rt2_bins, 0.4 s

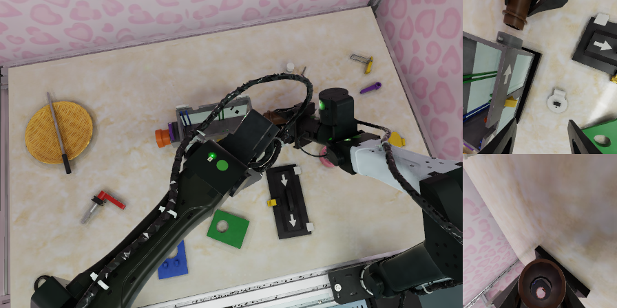R 425 -183 56, 62 48 -62, -72 2 -69, 35. L 316 -50 140, 30 -19 -93, -92 -31 -24, 52. Camera 156 3 767, 27 -6 -96, -21 -98 0

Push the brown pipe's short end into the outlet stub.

0 128 131 128 128 128 128 191 128 128 128 128 128 128 116
